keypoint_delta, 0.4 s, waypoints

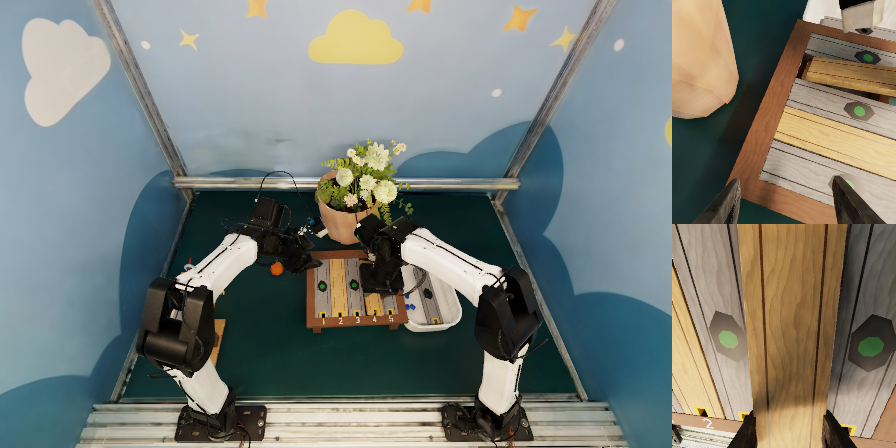R 112 773 405, -14 99 -6, 99 14 3, 43. L -48 736 503, 68 68 27, 37 -1 -93, 60. Camera 890, 1 77 64, 100 -2 0

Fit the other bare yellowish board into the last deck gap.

R504505501542506502458494500 L500500500503500495499501503
